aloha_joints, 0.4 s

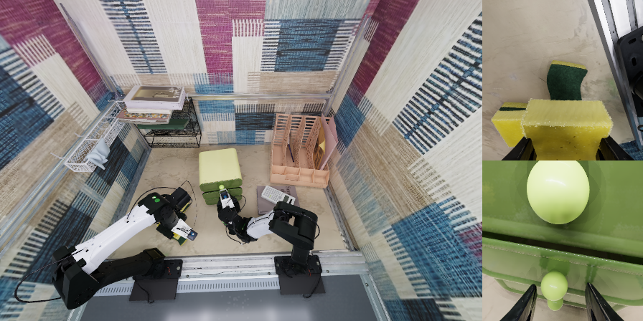R joints 65 102 37 42 46 13, 283 15 108, 92 28 -28, 31 -95 6, 46. L joints -37 65 52 -78 -6 83, 137 224 124, 4 8 -100, -87 49 0, 55. Camera -123 -54 893, 63 -2 -77, -3 -100 0
[-0.639, 1.130, 0.913, -1.355, -0.109, 1.440, 0.60, 1.141, 1.778, 0.654, 0.728, 0.810, 0.226, 0.51]

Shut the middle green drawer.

[-0.639, 1.129, 0.913, -1.355, -0.109, 1.440, 0.55, 1.130, 1.786, 0.679, 0.773, 0.793, 0.226, 0.50]
